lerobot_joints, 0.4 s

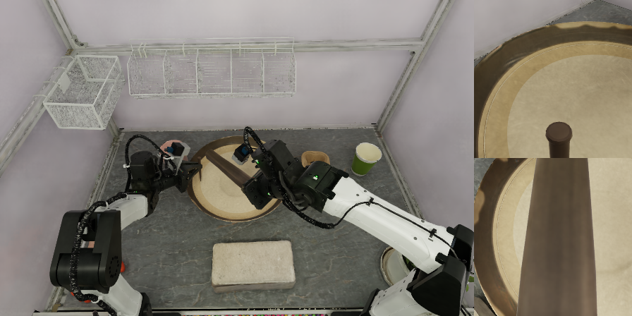R joints 50 89 88 -46 5 2, 285 14 266, 49 47 -74, 71 -70 2, 31. L joints -1 94 46 27 49 12, 419 172 182, 60 -76 -25, -77 -63 8, 9. Camera -115 37 877, 63 1 -78, -1 -100 -2
{"right_j1.pos": 50.1, "right_j2.pos": 89.3, "right_j3.pos": 88.1, "right_j4.pos": -46.3, "right_j5.pos": 4.7, "right_j6.pos": 2.5, "right_grip.pos": 34, "left_j1.pos": -0.7, "left_j2.pos": 93.9, "left_j3.pos": 46.2, "left_j4.pos": 26.6, "left_j5.pos": 49.1, "left_j6.pos": 11.5, "left_grip.pos": 10}

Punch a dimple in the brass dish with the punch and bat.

{"right_j1.pos": 50.3, "right_j2.pos": 88.6, "right_j3.pos": 88.5, "right_j4.pos": -43.8, "right_j5.pos": 4.5, "right_j6.pos": 2.9, "right_grip.pos": 0, "left_j1.pos": -0.4, "left_j2.pos": 94.8, "left_j3.pos": 44.4, "left_j4.pos": 34.1, "left_j5.pos": 50.4, "left_j6.pos": 12.0, "left_grip.pos": 0}
